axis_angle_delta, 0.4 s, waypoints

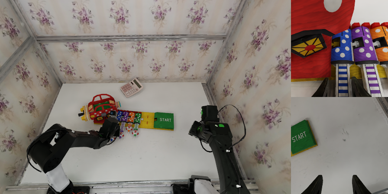R 237 -333 162, 42 -5 -91, -47 -87 -16, 50. L 366 117 20, 75 -10 -65, -15 -99 -2, 37. Camera -126 -59 878, 65 -2 -76, -2 -100 1

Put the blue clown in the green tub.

right position: 0.0 0.0 0.0; rotation: -0.90 0.43 0.05 0.1; gripper: 5.0
left position: 0.5 -0.9 0.6; rotation: -0.61 -0.69 -0.39 1.5; gripper: 3.7
